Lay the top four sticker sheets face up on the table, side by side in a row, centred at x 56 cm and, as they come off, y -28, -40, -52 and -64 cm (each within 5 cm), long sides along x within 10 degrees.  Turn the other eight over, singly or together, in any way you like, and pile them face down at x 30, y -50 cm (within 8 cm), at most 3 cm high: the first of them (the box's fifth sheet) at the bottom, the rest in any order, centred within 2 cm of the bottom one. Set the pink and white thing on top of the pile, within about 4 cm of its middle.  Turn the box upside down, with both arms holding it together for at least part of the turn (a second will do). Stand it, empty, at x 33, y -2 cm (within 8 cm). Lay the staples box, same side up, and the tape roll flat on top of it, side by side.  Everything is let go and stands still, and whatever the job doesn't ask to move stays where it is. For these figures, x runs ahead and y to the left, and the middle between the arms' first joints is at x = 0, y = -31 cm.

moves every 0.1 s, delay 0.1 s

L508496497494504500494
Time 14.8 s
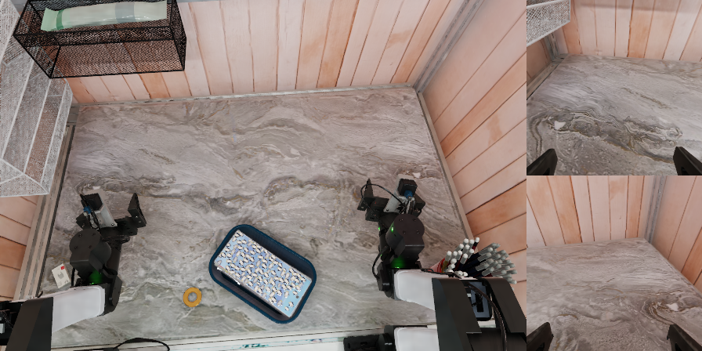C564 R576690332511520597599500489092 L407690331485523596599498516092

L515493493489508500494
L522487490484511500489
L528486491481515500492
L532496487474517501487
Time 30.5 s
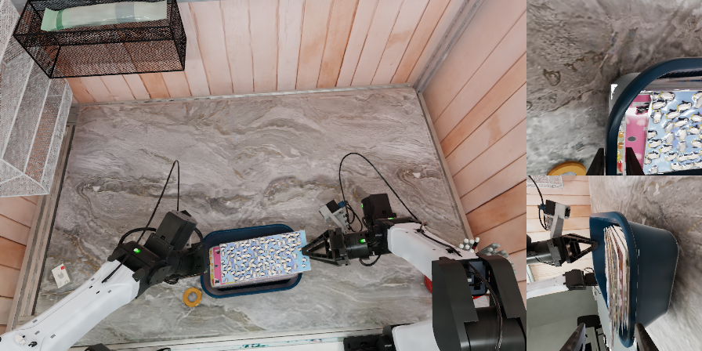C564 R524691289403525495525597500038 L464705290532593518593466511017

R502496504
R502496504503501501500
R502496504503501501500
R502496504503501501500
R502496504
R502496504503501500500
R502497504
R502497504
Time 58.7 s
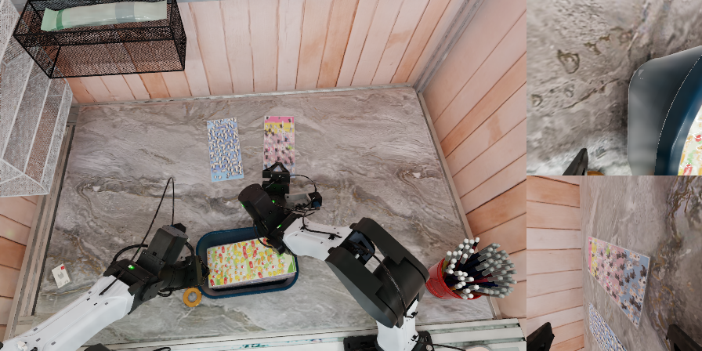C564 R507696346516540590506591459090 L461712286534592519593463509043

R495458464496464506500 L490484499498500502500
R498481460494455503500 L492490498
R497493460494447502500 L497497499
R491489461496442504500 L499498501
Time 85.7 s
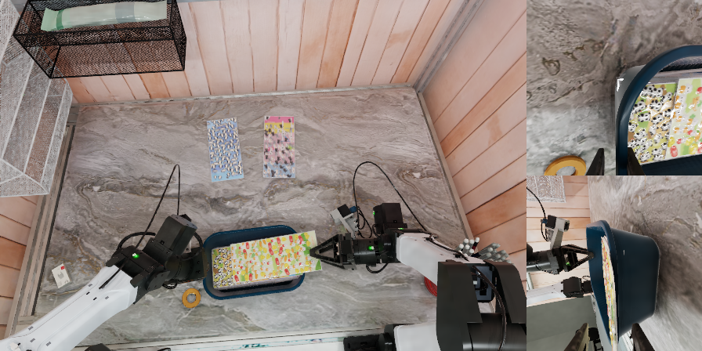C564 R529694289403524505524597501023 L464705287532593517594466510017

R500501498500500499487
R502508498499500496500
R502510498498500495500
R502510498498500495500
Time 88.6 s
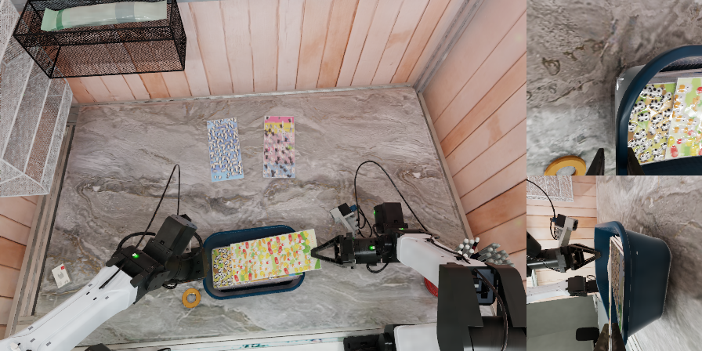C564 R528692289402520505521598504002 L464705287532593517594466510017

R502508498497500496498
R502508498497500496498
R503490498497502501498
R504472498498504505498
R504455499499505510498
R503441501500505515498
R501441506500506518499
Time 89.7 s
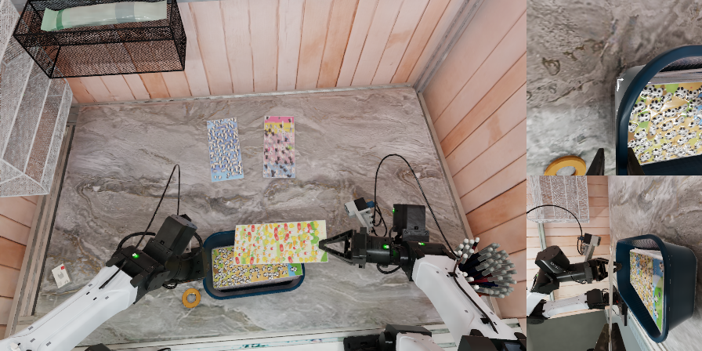C564 R531679290403517518517599499002 L464705287532593517594466510017

R501471531503509510498
R503471550505519506498
R506472566506527503498
R507477576505535501498
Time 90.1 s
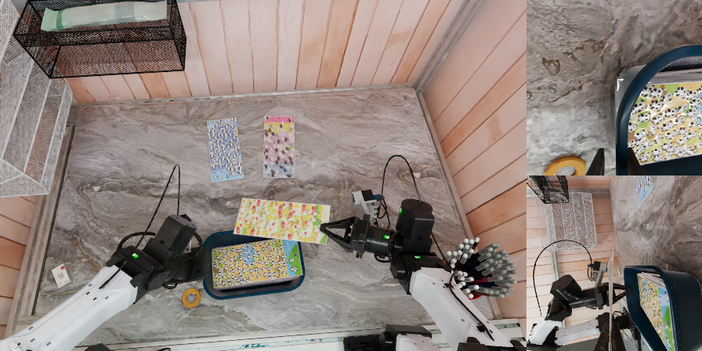C564 R531676302408514537512599491002 L464705287532593517594466510017

R510480581505541500498
R512483579506544499498 L500500500500500500526
R515483577507546499498 L500500500500500500526
R517488571507547499498 L498508497500500500514
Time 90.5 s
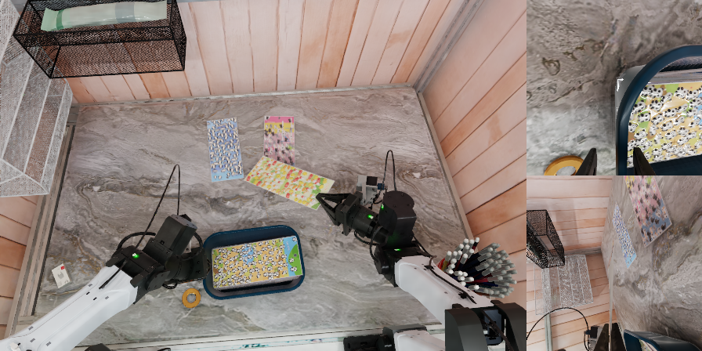C564 R531681324431524568515597480002 L464705287532593517594466510035

R519491566507548500498 L497516495
R519493562507548500499 L495524493
R520493560507548501499 L495526493
R518496554506544501499 L493529492
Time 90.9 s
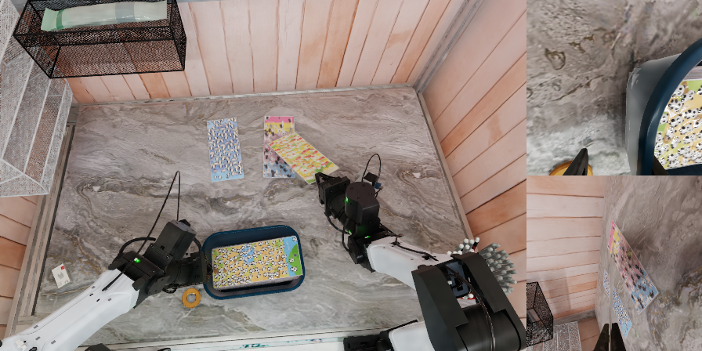C564 R532689343471533590514594470002 L463710285531594517594467510042

R517501548506539502498 L489531489
R513510533503527503498 L489525489
R508520522501516504498 L488521488498500503500
R502512512501507505498 L485519486495500506500
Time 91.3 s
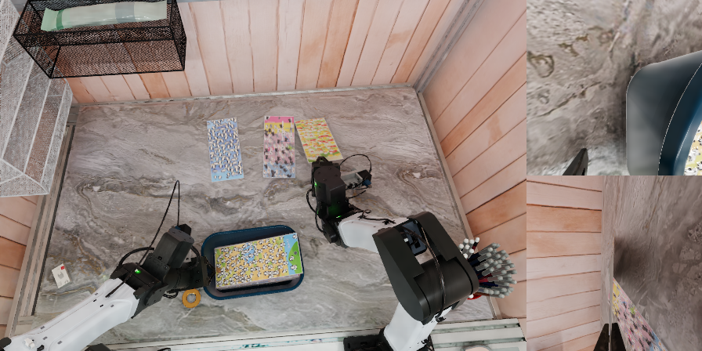C564 R536695358507532595507594468002 L464714286538590523591460507043

R497507506501501504499 L484518486494500507500
R495508502499498504521 L486515487495500507500
R494511502499497503521 L486515487495500507500
R493512502499497503538 L485515487495500507500
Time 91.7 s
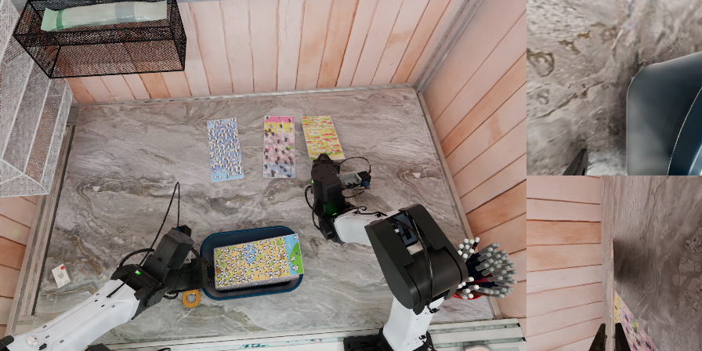C564 R538696360513531594504595469007 L464715285538590523591460507043

R491508503501497504524 L485515488495500507500
R491504504503496505535 L485515488495500507500
R491503505504496505524 L485515487495500507500
R491502506504496505535 L486515487495500507500
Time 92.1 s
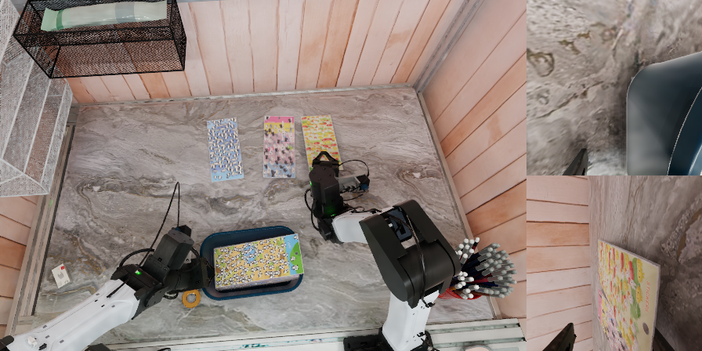C564 R538702360514535593505593465062 L464715285538590523591460507043

R490501506504496505524 L486515487495500507500
R490498506505496505512 L485515488495500507500
R490500504503496505500 L485515488495500507500
R489500491499496505500 L485515488495500507500
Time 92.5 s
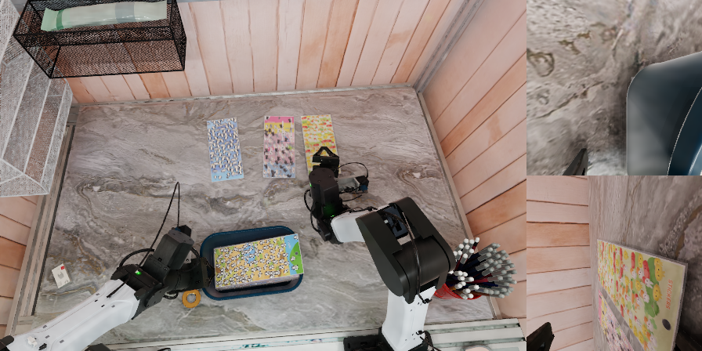C564 R538703360514533593504594466090 L464715285538590523591460507043

R488501477495496505500 L486515487495500507500
R486502464491495505500 L485515487495500507500
R484502458489495505500 L485515488495500507500
R486502472491495505500 L485515488495500507500
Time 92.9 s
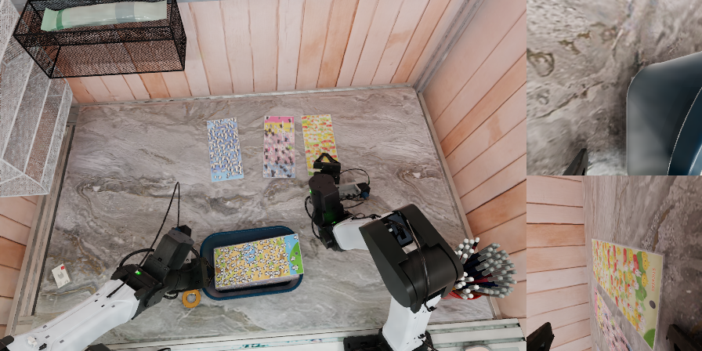C564 R538703353514537592503593462090 L464715285538590523591460507043

R488501486495496505500 L485515487495500507500
R490473491498496505500 L486515487495500507500
R490446488499495504500 L485515487495500507500
R488433480500486504500 L485515488495500507500
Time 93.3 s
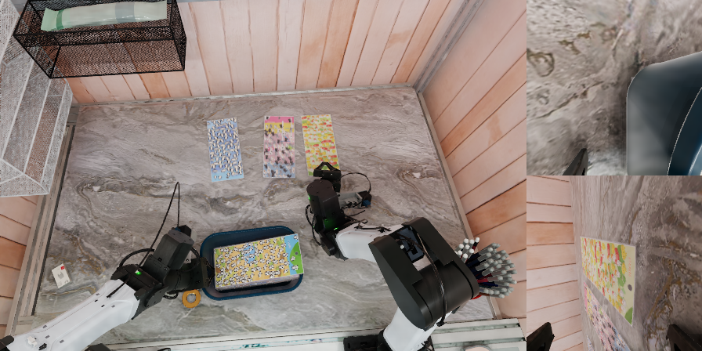C564 R538701347514543589503590456090 L464715285538590523591460507043

R485435477501478505500 L485515488495500507500
R482461469497465503500 L486515487495500507500
R480486462493456500500 L486515487495500507500
R476498457493448499500 L485515488495500507500
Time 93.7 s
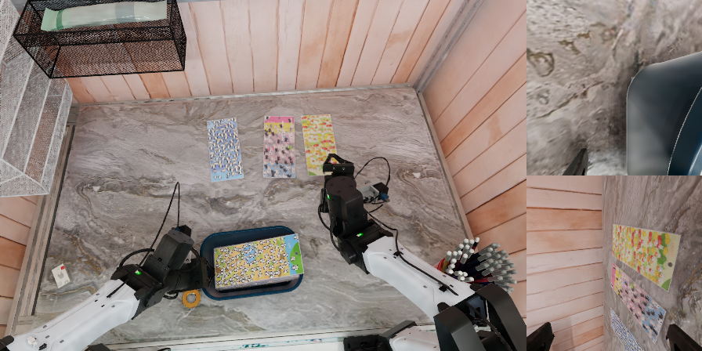C564 R539681340499541591507591459090 L464715285538590523591460507043

R468496456495442501500 L485515488495500507500
R464494454497437501500 L485515488495500507500
R461493451498435501500 L486515487495500507500
R461494448498434500500 L485515487495500507500
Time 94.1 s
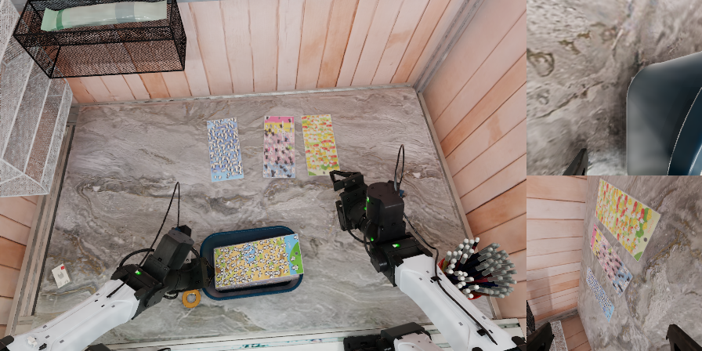C564 R540682327464550579527586457090 L464715285538590523591460507043

R461489448500433501500 L485515488495500507500
R465485450501435501500 L485515488495500507500
R469490449501437501500 L485515487495500507500
R473494446500439501500 L486515487495500507500
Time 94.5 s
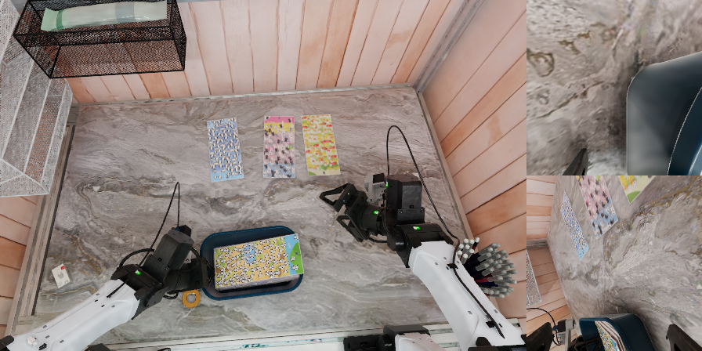C564 R537684314433559545553580472090 L464715285538590523591460507043

R477495446499442501500 L485515487495500507500
R480495447499445501500 L485515488495500507500
R482495449499448501500 L485515488495500507500
R478503455500455502500 L486515487495500507500
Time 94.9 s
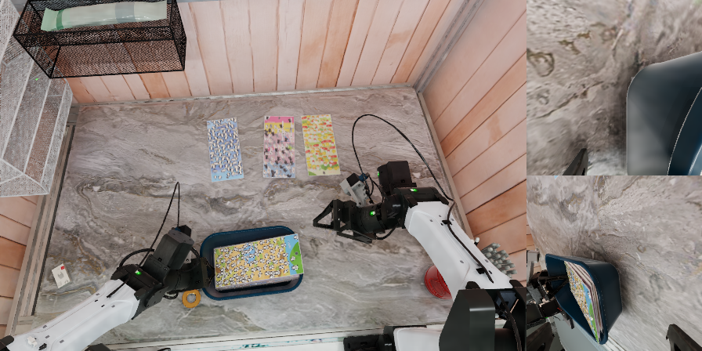C564 R536687301426567502567574500090 L464715285538590523591460507043

R477512462500463502500 L486515487495500507500
R472520475500476504500 L490506492495500507500
R467525487501488506500 L493498497495500507500
R462522494501495507500 L494489500495500507500
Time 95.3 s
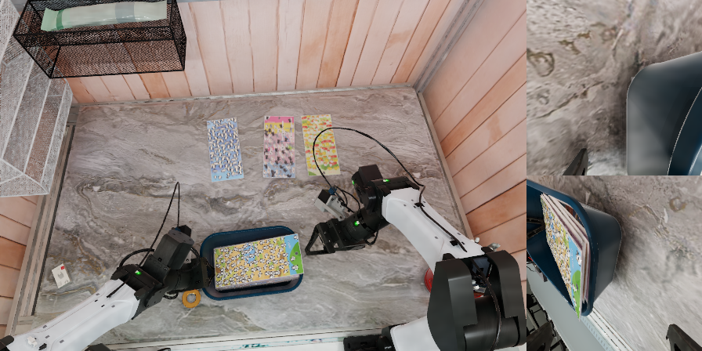C564 R533694290434570473566572523090 L464715285537590522592460508043

R459516501502500508500 L496481503496500505500
R457510507502503509500 L493477502498500503500
R457508507501504509500 L489476500
R466502507500504509500 L488482498
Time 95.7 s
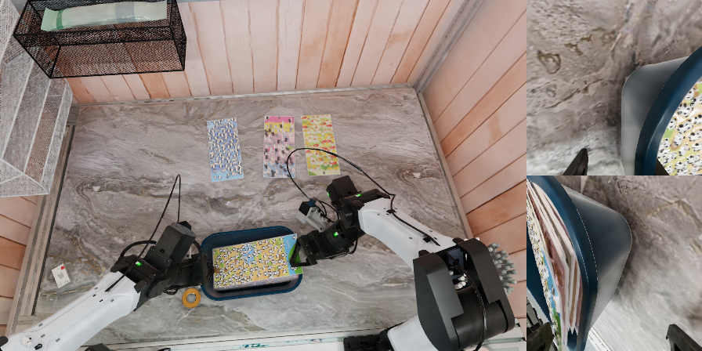C564 R524702287436571471565570528090 L463711285533593518593465510043

R476497506499504509500 L492487499
R484493506499504509500 L496493499
R487492502498503509500 L497494501
R488492500497502508500 L499493502
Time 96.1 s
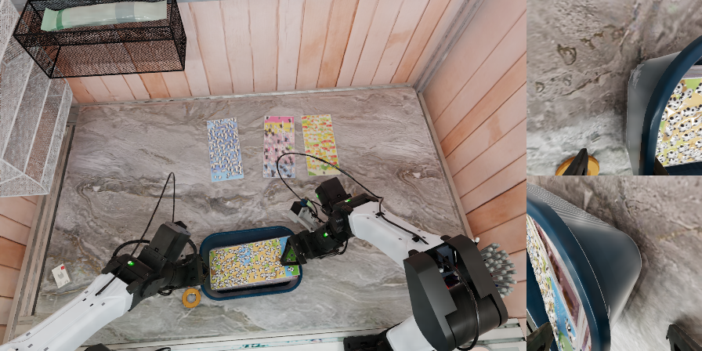C564 R520704288435571474566570528090 L461709284532593517594466510043

R488492499497501508500 L499493503
R488492499498501508500 L499493504
R488492499498501508500 L500493504
R488492499498501508500 L500493504
R488492499498500508500 L500493504
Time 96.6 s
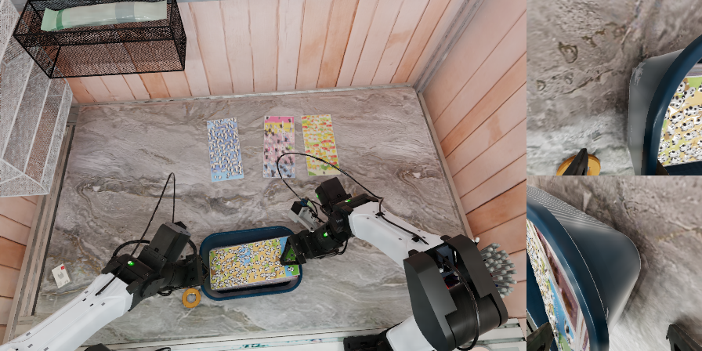C564 R520704288435571474566570527090 L461709284531593517594467510043

R488492499498500508500 L500493504
R488492499498500508500 L500493504
R488492499498500508500 L500493504
R488492499498500508500 L500495503
R488492499498500508500 L499497501
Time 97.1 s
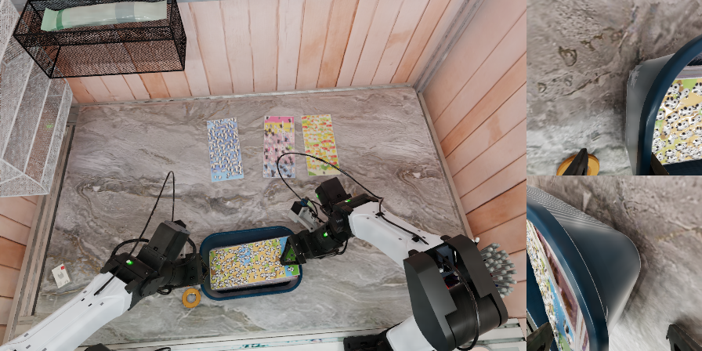C564 R520704288435571474566570527090 L461708285532593517594466510043

R489492499498500508500
R490492499498500508500
R493492499498500506500
R494493499499500505500
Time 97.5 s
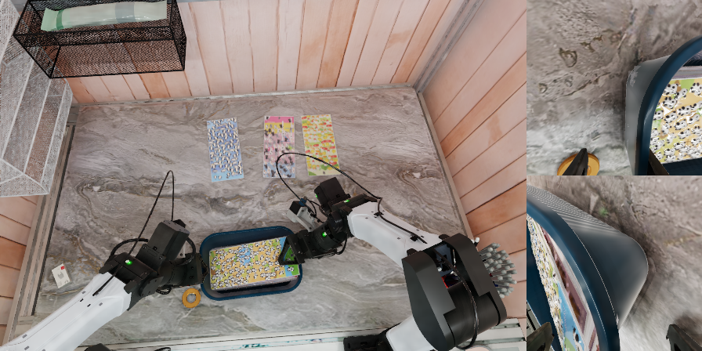C564 R518704288433569473564572527090 L461707285532593518594466510043

R495494499499500505500
R495494499499500505500
R495494499499500504500
R495494499499500504500
R495494499499500504500
R495494499499500504500
R495494499499500504500
R495494499499500504500
R496495499499500504500
